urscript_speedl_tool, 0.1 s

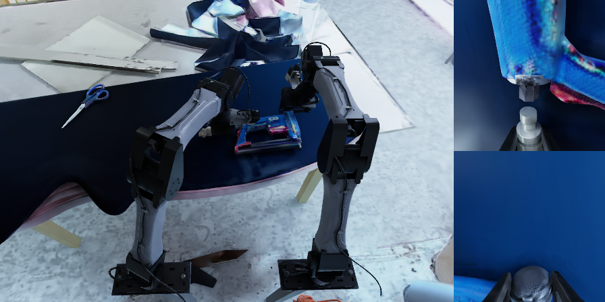R 201 705 617, -23 94 26, 97 21 12, 44. L -17 716 549, 3 95 31, 10 31 -95, 23. Camera 831, 0 84 54, 100 0 0

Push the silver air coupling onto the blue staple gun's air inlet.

speedl(in_tool([0.000, 0.000, 0.000, 0.00, 0.00, 0.00]), a=5) # right
rq_move(178) # right
speedl(in_tool([0.018, 0.000, 0.001, 0.00, 0.00, 0.00]), a=5) # left
rq_move(237) # left
